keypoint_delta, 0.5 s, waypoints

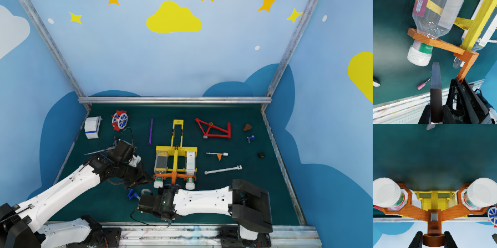R -55 777 275, 2 71 70, -100 -1 4, 23. L -155 737 286, 57 82 5, 76 -55 36, 12. Camera 871, 0 78 63, 100 0 0

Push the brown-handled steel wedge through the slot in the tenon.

R500500500489500501511500499 L500510507500500484517488511
